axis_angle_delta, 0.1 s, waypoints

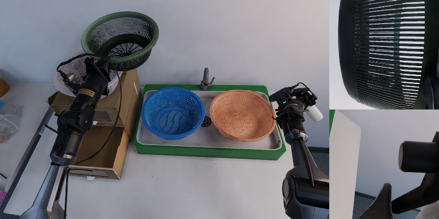R 556 -455 234, 73 -52 -44, 4 -62 78, 67. L 466 247 505, 99 -13 8, -8 -1 100, 7. Camera -6 -2 889, 60 11 -79, 9 -99 -6

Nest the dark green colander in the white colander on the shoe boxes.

right position: 0.0 0.0 0.0; rotation: 0.49 -0.68 -0.55 0.9; gripper: 6.6
left position: -1.0 3.3 -0.3; rotation: -0.12 0.46 0.88 4.3; gripper: 0.0
